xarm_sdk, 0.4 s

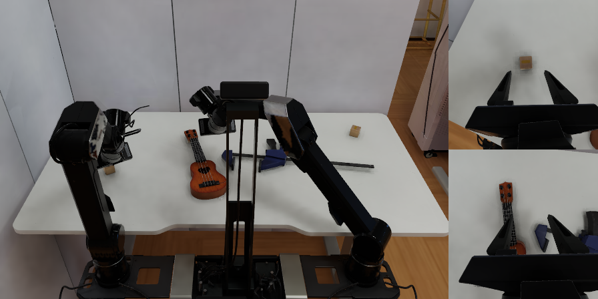R 391 65 102, 70 12 -70, 18 -98 0, 69. L 284 376 59, 57 30 -77, 47 -88 0, 71. Camera -661 37 822, 80 0 -60, 0 -100 0
right.set_servo_cartesian([391.1, 65.0, 101.6, 179.9, -45.2, 10.2])
right.set_gripper_position(604)
left.set_servo_cartesian([284.0, 375.9, 59.2, 179.8, -39.8, 28.3])
left.set_gripper_position(623)

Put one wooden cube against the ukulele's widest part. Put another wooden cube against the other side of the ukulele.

right.set_servo_cartesian([423.5, 20.3, 104.3, 179.5, -44.4, 6.7])
right.set_gripper_position(610)
left.set_servo_cartesian([284.1, 375.9, 59.3, 179.7, -39.9, 28.3])
left.set_gripper_position(616)
